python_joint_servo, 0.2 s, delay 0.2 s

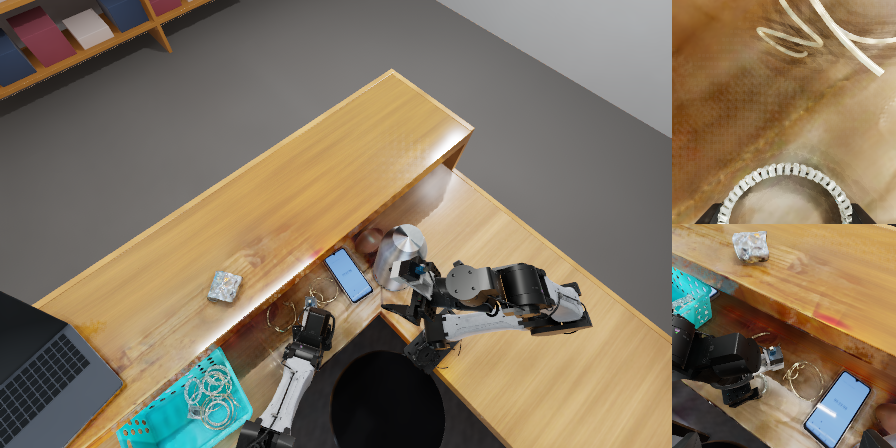R joints 50 44 86 -74 15 9, 146 -204 386, 72 47 -52, 54 -84 -1, 79. L joints -58 114 70 -24 -8 -17, 253 -52 16, 32 -26 -91, -64 -77 -1, 62. Camera 68 21 1092, 34 -30 -89, -67 -75 0
right.servo_j([0.873, 0.772, 1.505, -1.295, 0.256, 0.158])
right.gripper.move(0.079)
left.servo_j([-1.013, 1.981, 1.226, -0.411, -0.133, -0.293])
left.gripper.move(0.062)

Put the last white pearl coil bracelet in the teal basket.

left.servo_j([-1.011, 1.911, 1.321, -0.589, -0.128, -0.292])
left.gripper.move(0.057)
